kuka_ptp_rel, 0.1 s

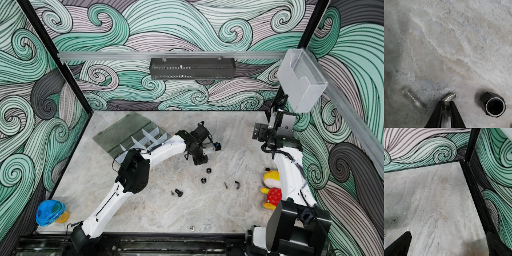R joints -14 78 66 -27 -3 -2, 400 -400 245, 76 -15 -64, -20 -98 0, 92. L joints -45 153 135 -51 12 30, 390 -138 15, 8 -40 -91, -98 -22 1, 10. Camera -109 -85 866, 64 1 -76, 1 -100 -1

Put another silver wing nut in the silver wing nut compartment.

L: PTP_REL {A1 -0.03, A2 -0.41, A3 -0.82, A4 0.46, A5 -0.09, A6 -0.28}
L: GRIP(0.0)
